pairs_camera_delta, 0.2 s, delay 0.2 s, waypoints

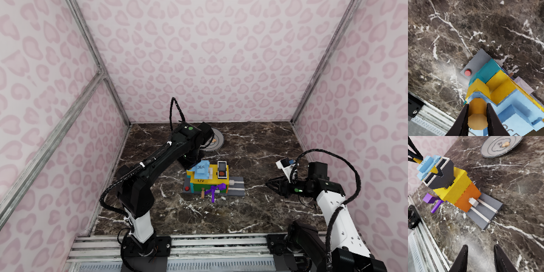R 286 204 765, -72 3 69, 68 -15 72, 27. L -65 132 788, -13 55 83, 76 -48 44, 22. Camera 874, 0 -66 -75

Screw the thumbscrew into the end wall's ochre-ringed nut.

R: position x=+1 y=+0 z=+0 rotation rx=-0.2 ry=-0.1 rz=-0.5 grip=+1 | L: position x=+4 y=+1 z=+1 rotation rx=+0.5 ry=+17.6 rz=+19.6 grip=-2
